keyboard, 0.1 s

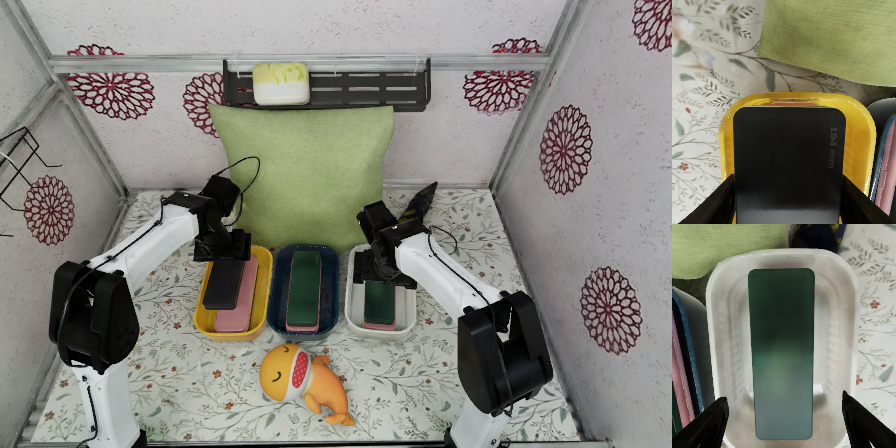R 106 752 469, 3 95 31, 99 0 -10, 86. L -253 762 532, 1 97 25, 100 -1 0, 70. Camera 878, 0 77 64, 100 0 0

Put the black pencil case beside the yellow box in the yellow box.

L> d2 s2 x41
